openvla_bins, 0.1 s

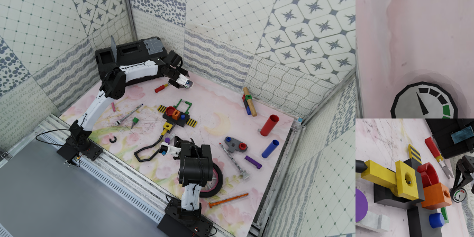R -5 99 1009, -36 -59 72, 37 -80 -47, 0. L 42 -218 1227, 58 20 79, -50 85 15, 63. Camera 964, 0 -55 -84

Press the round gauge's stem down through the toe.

128 128 128 128 128 128 0 129 129 130 128 128 128 181
